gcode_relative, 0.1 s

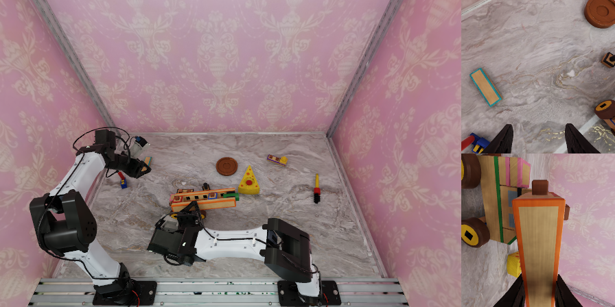R 231 74 170, 94 -2 -35, 35 12 93, 31. L 421 306 151, 44 -38 -82, -60 -80 5, 55. Camera -114 -57 872, 64 1 -77, 0 -100 -1

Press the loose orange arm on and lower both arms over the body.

T1 G91 G1 X1.5 Y3.7 Z-4.8 A-0.2 B-1.5 C0.4 S20.7
T2 G91 G1 X0.0 Y0.0 Z0.0 A0.0 B0.0 C0.0 S55.4
